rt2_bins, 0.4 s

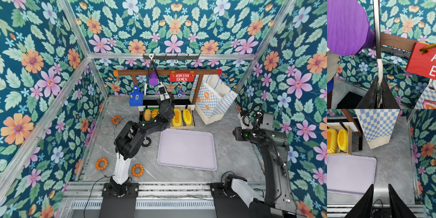R 232 -334 256, 56 1 -83, 0 -100 -1, 33. L 497 73 334, 93 24 27, 17 -95 25, 10. Camera -127 72 901, 63 -1 -78, 0 -100 1

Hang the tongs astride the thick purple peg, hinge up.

0 128 128 128 128 128 128 166 129 127 121 129 130 128 255
